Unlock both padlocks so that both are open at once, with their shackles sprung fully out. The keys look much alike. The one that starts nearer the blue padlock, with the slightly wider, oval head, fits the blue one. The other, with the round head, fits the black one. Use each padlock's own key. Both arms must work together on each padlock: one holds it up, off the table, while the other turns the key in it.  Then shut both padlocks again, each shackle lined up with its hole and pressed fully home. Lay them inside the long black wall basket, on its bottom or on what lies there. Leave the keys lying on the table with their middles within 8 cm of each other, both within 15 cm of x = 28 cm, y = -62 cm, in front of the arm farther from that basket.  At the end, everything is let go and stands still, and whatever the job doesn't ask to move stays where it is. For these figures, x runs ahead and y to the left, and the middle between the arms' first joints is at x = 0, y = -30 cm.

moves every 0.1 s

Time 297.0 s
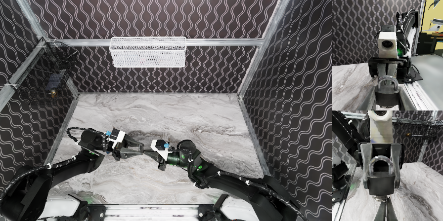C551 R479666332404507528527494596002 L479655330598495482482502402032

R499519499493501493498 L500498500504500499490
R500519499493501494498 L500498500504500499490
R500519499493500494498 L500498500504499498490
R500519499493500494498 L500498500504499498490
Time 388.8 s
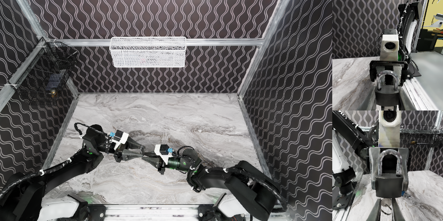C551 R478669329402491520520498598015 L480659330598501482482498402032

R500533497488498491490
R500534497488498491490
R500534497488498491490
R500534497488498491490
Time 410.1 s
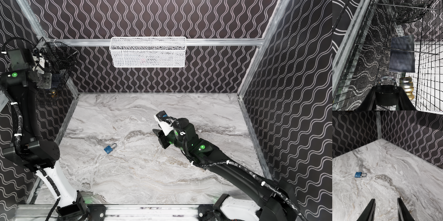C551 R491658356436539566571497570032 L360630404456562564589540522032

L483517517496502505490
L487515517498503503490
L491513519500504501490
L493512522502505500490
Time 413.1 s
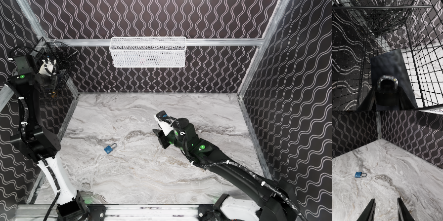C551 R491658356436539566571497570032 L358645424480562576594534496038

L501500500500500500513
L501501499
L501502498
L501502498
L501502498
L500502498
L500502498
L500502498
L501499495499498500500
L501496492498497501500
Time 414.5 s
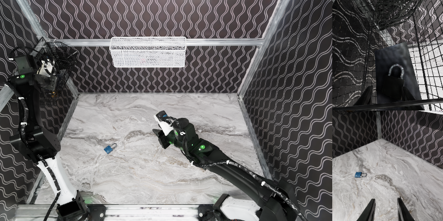C551 R491658356436539566571497570032 L356646420472564571593537503044

L492472470499482506500
L494472469499483506500
L499467468500486505500
L503464467501488505500
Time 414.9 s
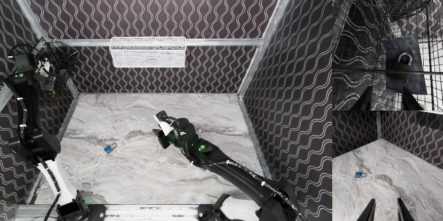C551 R491658356436539566571497570032 L354642413460565564590541513044

L508461466503491504500
L512460466504492504500
L520460465506495501500
L525463466507496499500
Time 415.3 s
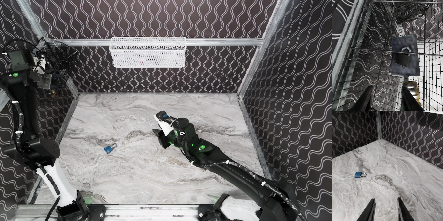C551 R491658356436539566571497570032 L358632406456562565588544518044

L531467466509496494500
L535467466511495490500
L539468464515493484500
L542468463518492479500
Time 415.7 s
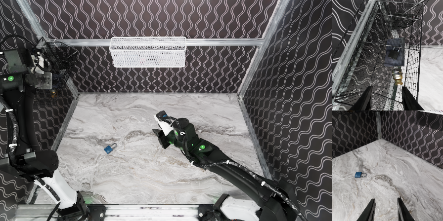C551 R491658356436539566571497570032 L370621395459558570591533525044

L546474462518492475500
L549478464517493473500
L557497468508501477505
L562514470499508481505
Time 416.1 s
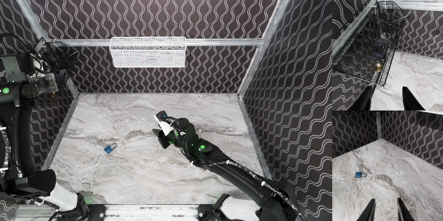C551 R491658356436539566571497570032 L384614385468555578594510531046

L566532473490516487508
L567543474485521491506
L557556476481523496505
L547564478479524500500
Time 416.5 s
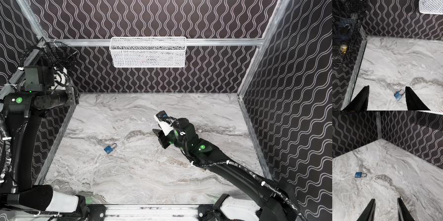C551 R491658356436539566571497570032 L407629377493569572600502508055

L532574481477524505500
L523579484476526508500
L518582486476527510500
L517582487476528510500
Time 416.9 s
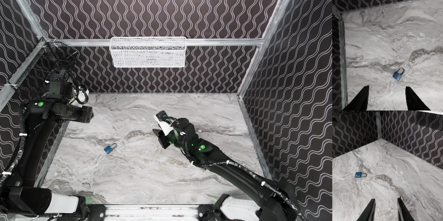C551 R491658356436539566571497570032 L414655371503586551598507483055

L517583490476529510500
L517587492476529510500
L516588492475529510500
L515587491476529510500
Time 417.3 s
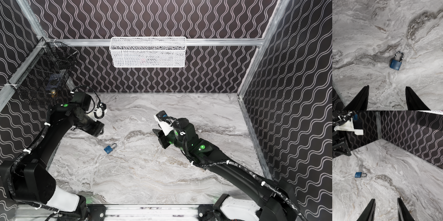C551 R491658356436539566571497570032 L419683367506597524589506455055

L513582491477527510500
L511580490479526509500
L507567491484520508500
L502557492489514506500
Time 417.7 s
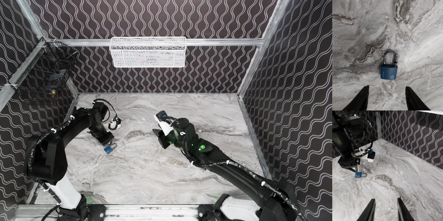C551 R491658356436539566571497570032 L424707365503600503576500435055

L499538494494508505500
L497526496496505504500
L498516495497503503500
L498511493496502503500
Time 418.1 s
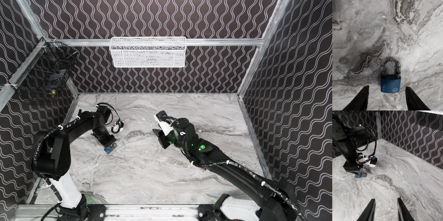C551 R491658356436539566571497570032 L424713366502600503573501432055

L497509489495502503500
L497509488494502503500
L497509488494502503500
L497509487494502503500
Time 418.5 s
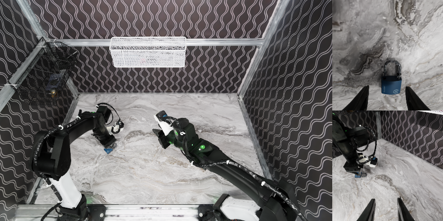C551 R491658356436539566571497570032 L424714366501600503573501431055

L497508488494501503500
L498505490495501502500
L498502494497500501500
L499500496
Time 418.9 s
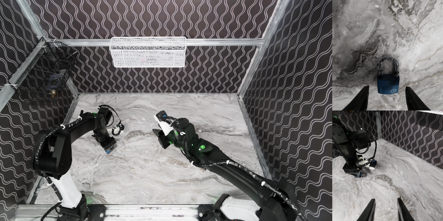C551 R491658356436539566571497570032 L423716364499600499572500431055

L500499498
hold
hold
hold
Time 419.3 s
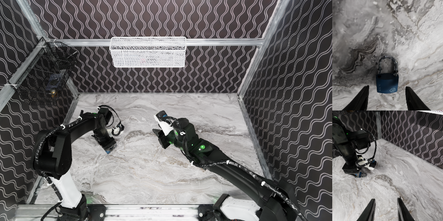C551 R491658356436539566571497570032 L423716363499600498572499431055

hold
L500502501
L499505501
L499509500
L499512502
L499512503
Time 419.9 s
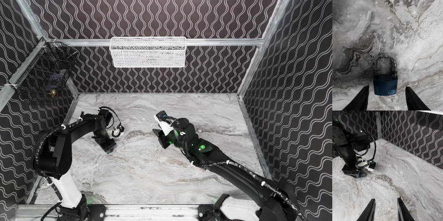C551 R491658356436539566571497570032 L423718362499600497572499431055

L500512505
L500509505
L500507505
L500505505
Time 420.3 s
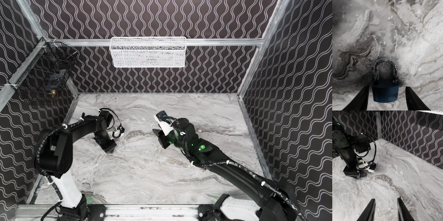C551 R491658356436539566571497570032 L423720362499600498572499431055

L500504504
L500503504
L499503503
L499502503
L499502503
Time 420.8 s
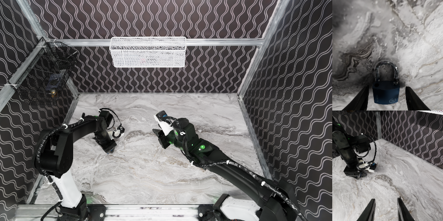C551 R491658356436539566571497570032 L423720363499600498572500431055

L499502502
L500501502
hold
hold
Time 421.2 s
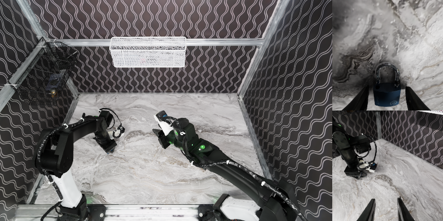C551 R491658356436539566571497570032 L423721363499600499572500431055

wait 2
L499502501
L498504502
L498506500
L498508498
L499506497
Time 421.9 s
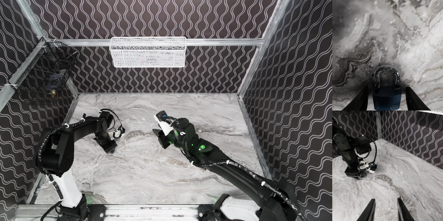C551 R491658356436539566571497570032 L423722363499600499571500430055

L499505497
L499505497500499500460
L499505497500499500460
L499505496499499500461
